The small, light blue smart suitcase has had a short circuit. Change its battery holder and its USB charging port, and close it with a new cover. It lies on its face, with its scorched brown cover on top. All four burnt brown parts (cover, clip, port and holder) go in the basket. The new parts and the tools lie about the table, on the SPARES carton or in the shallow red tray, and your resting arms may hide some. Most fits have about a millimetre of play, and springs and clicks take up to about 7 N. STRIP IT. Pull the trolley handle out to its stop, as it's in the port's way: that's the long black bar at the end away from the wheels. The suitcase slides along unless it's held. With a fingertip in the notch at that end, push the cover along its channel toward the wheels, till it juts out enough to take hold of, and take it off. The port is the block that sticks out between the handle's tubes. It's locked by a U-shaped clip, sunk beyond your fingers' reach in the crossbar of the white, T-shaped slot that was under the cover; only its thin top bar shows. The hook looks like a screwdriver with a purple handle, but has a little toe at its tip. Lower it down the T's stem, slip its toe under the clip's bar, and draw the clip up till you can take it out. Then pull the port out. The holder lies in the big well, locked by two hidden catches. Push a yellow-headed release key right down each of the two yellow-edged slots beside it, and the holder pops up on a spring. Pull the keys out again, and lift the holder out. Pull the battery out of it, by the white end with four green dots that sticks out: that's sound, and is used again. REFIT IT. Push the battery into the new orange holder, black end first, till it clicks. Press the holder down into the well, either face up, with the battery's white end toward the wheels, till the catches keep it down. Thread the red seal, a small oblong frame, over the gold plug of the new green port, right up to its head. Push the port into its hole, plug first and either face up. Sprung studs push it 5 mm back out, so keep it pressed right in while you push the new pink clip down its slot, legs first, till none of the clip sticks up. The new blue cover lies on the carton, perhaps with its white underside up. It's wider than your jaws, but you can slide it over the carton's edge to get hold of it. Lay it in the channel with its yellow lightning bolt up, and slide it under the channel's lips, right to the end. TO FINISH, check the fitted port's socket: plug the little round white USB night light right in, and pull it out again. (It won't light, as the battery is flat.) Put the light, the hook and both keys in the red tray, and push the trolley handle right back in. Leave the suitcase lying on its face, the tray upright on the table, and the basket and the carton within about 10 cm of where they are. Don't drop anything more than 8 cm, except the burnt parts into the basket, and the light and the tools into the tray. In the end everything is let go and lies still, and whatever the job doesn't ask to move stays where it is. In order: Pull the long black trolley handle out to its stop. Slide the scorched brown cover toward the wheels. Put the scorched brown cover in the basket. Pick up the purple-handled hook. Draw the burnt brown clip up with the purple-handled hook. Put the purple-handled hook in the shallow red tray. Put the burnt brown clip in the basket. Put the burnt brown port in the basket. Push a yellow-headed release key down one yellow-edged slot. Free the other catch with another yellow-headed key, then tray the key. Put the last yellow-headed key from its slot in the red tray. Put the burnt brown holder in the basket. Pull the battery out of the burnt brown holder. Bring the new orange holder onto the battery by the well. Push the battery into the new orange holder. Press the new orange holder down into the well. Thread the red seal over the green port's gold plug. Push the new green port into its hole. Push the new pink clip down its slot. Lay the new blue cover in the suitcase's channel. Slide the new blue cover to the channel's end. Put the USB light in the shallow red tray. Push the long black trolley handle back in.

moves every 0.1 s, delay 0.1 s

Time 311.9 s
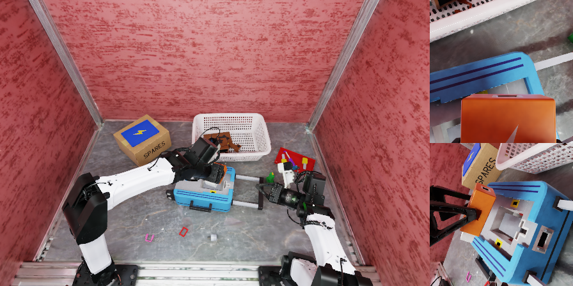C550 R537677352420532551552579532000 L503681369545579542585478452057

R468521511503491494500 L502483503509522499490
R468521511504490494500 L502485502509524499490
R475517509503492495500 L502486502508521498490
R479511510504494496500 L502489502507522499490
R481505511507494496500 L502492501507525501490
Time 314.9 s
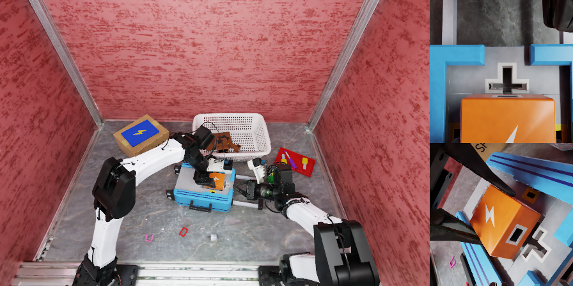C550 R520686356415538537552573545000 L503692367548587495485502401057

L500509498497501500490
L500507498
L500507498
L500507498497501500490
L500506498
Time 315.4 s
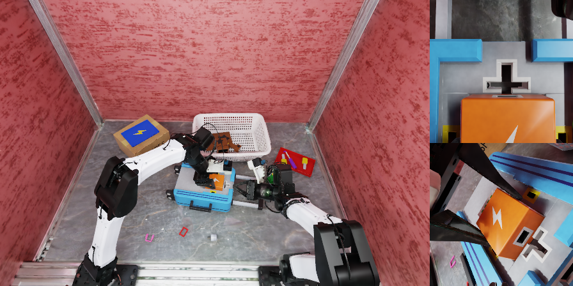C550 R520686356415538537552573545000 L502695366548588493485500401057

L500505498
hold
L500498498
L501498498
L501498498
L500498498
L500498498
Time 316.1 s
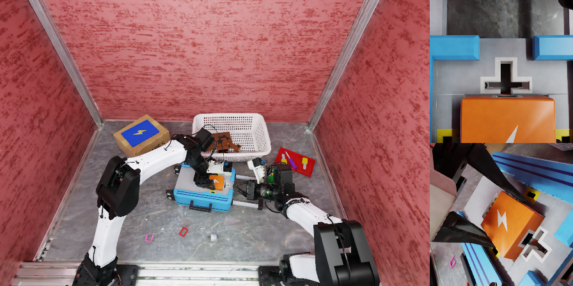C550 R520686356415538537552573545000 L502696366547588492485499401057

L500499498
L500499498
hold
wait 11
L501499500500500500514
L501499500500500500513
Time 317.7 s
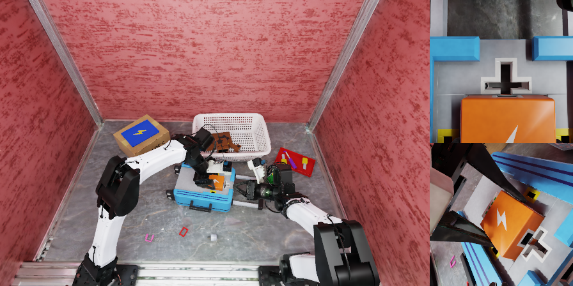C550 R520686356415538537552573545000 L502696366548587491484498401059

L501500500500499500510
L498503503
L497504504502499502500
L497504504502499502500
L497493504502499502500
L496483505502499502500
